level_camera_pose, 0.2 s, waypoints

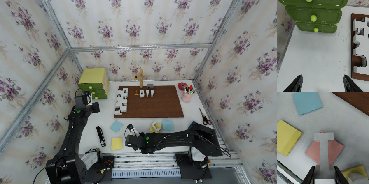R -36 790 249, -33 83 45, 80 -1 60, 30. L -335 680 441, -12 71 70, 99 0 16, 68. Camera 866, -1 77 64, 100 2 0
R491698312467583545580499560030 L416670360488571570599500516068

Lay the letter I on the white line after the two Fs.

R491696313466583545580500560023 L416670360489571570599500516068
